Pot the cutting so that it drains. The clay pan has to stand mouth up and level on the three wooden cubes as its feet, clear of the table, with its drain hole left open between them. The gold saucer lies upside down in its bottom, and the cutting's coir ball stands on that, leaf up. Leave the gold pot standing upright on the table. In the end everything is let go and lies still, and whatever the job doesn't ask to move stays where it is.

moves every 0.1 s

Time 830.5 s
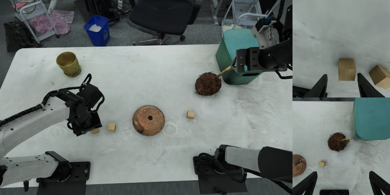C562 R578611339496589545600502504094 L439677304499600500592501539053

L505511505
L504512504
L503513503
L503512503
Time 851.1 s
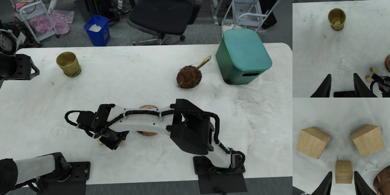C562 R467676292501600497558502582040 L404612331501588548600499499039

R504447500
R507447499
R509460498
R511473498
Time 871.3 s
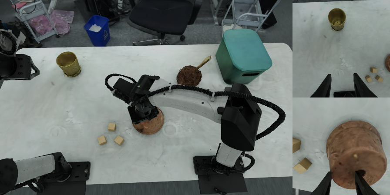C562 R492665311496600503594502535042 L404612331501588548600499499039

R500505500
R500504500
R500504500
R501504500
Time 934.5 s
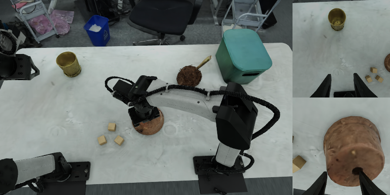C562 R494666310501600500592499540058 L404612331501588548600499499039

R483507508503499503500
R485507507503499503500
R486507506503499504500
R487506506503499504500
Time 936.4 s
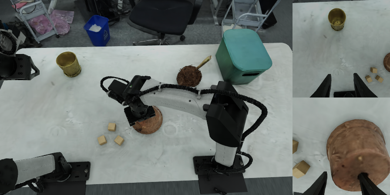C562 R490668312501600501592499539058 L404612331501588548600499499039

R492500505502499503500
R492500505502499503500
R494502504502499503500
R496504502502499503500
R497505502502499503500
R499507501502499503500
R501509500502499503500
R502510500502499503500
R502510500
R502510500
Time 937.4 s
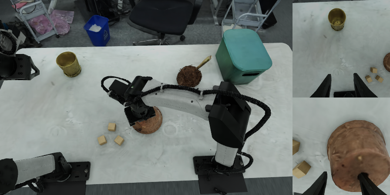C562 R490668312499600502592500539058 L404612331501588548600499499039

R502510499501499501460
R502510499500499501460
R499510499500499502460
R499510498499499502460
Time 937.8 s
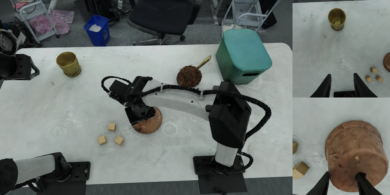C562 R490668312500600503592499539050 L404612331501588548600499499039

R499510498500499502460
R499510498
R499510498
R499510498
R499510498
R499510498
R499510498
R499510498
R499510498
R499510498
R499510498
R499506498
R499503498
R500500498
R500496499
R500493499
R500490499
R500487499
R501483500
R500483500
R501484500
R503485500
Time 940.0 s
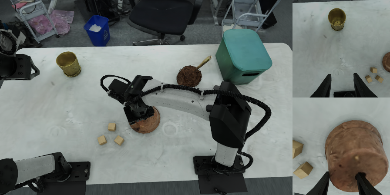C562 R488667313497600503592501539050 L404612331501588548600499499039

R506487499
R507487499
R507487499
R507487498
R508489497
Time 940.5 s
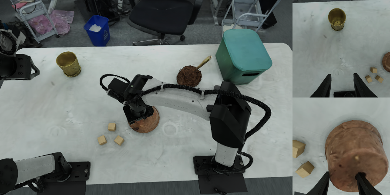C562 R488666313497600503592502540049 L404612331501588548600499499039

R508491497
R507492497
R504492498
R501492499
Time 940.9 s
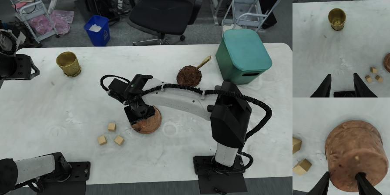C562 R490666312499600502591500541049 L404612331501588548600499499039

R500493500
R500496501
hold
hold
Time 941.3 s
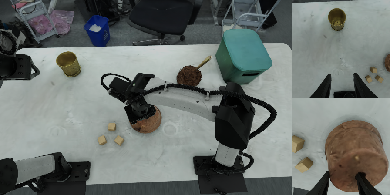C562 R490664312498600503591501541049 L404612331501588548600499499039

hold
R500487501500505500490 L509502502499501494500
R500473500500511500490 L519504504498502488500
R500459501500516500490 L529506506497503482500
R501455501499520501490 L536508508495503478500
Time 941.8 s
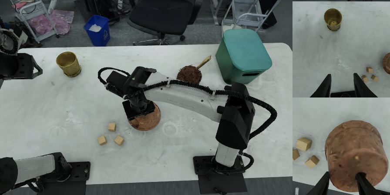C562 R488655313495600504594503535049 L408612332509588547600491498039

R505466498498518499490 L534507506495503480500
R510471501496519502490 L537507506495503477500
R512471504495520507490 L541507506494503474500
R511472511496519514490 L546509507494504471500
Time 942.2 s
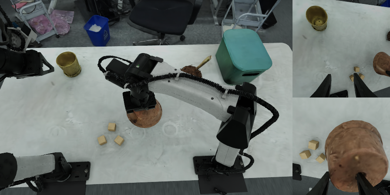C562 R489644314491600503598508519049 L417613335526585545596473496039

R507471516497517521490 L549512508493504470500
R503477517498514525490 L549510510493504469500
R498488517497510526490 L549507513495504469500
R491498520498508528490 L549505514495504469500
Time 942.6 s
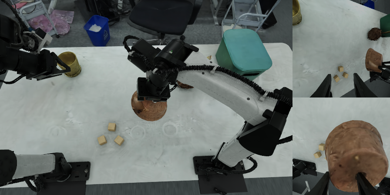C562 R496635319473596504596527505049 L429617337549578538586449495039

R484500523498505530490 L549504513495504469500
R481498526500503533490 L549503514496504468500
R479493528502502535490 L548502514496504468500
R478490528505500537490 L548501514496504468500
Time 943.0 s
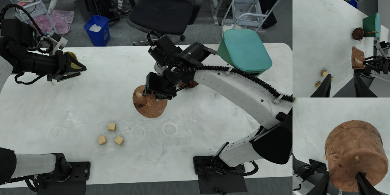C562 R499637324453588502588547493049 L442620340569564534569428496039

R477488528506498538490 L547499514496504468500
R477486529507497539490 L547498514496505468500
R476484530508496540490 L545497514496505469500
R477481530509496540490 L542495514497505470500
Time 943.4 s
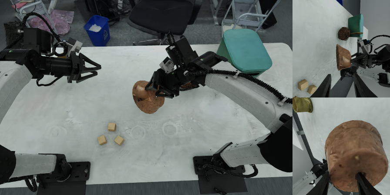C562 R499640331432574504573568488049 L455623343584546529548412498039

R478478528510495540490 L538494513498504472500
R478474522510495534490 L526492510499504479500
R479471521510495534490 L522490509500504482500
R481469521511495535490 L520489508501504483500
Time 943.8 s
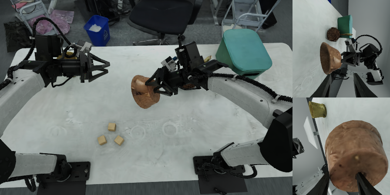C562 R498641336418557507556582487049 L462623347591530529531405500039

R484471517510495531490 L518494503500505486500
R486473516510495529490 L517497502499505488500
R486472514510494528490 L515495503500504489500
R487474513510493527490 L514497501501504490500
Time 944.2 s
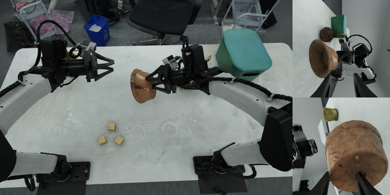C562 R498639340410541511540591487049 L466622348594521528521402500039

R488478510509493522490 L510498500500504492500
R489481510509493521490 L507498499501504494500
R491485509508493521490 L505498498501504496500
R492489508507493518490 L504500497500504497500
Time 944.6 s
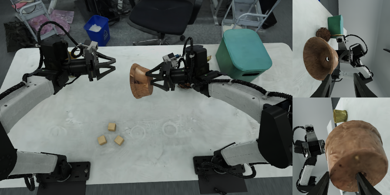C562 R497637343405530512528595488049 L467621349595517528517402499039

R494490507507494517490 L504503496500504498500
R494487506509494517490 L504503496499504498500
R494487503509493515490 L503504496499503499500
R494488502509493512490 L502503497
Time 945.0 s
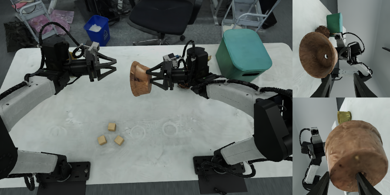C562 R497637345403522513520597487049 L468622348595515525516401500039

R495488500509493510490 L501501498
R495490499509493509490
R496492499508493508490
R496494498507494507490
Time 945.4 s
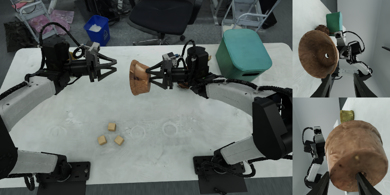C562 R496636346403519511518598487049 L468622348596515525516401499039

R496494499507495507490
R497489499509496506490
R497484502511497506490
R498482503512498505490
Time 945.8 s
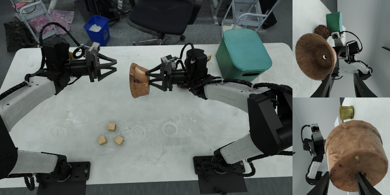C562 R496637344402517507516598487049 L468622348596515525516401499039

R498484504510500504490
R499489504508501503490
R499492504506501502490
R500495503504501501490
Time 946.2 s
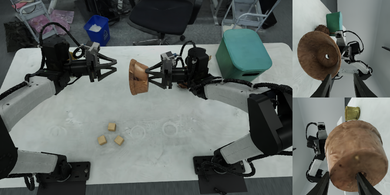C562 R496634345401513508512599494049 L469622348596515525516401499039

R500499502
hold
hold
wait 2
L511504503500501500500
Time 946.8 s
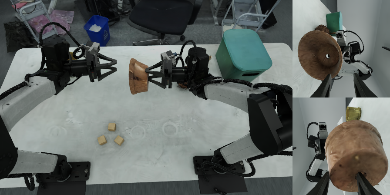C562 R496634345401512508512599495049 L469622348596515524516401499039

L522507505500502500500
L529508507
L527504511502500499500
L520498513504498499500
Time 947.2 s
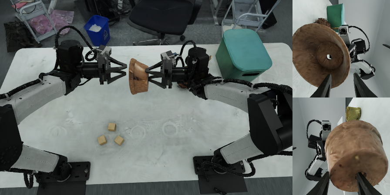C562 R496634345401512508512599495049 L478627347597516517516401502039

L516494515504496499500
L513491514505496499500
L511489514505496499500
L510488515505496498500
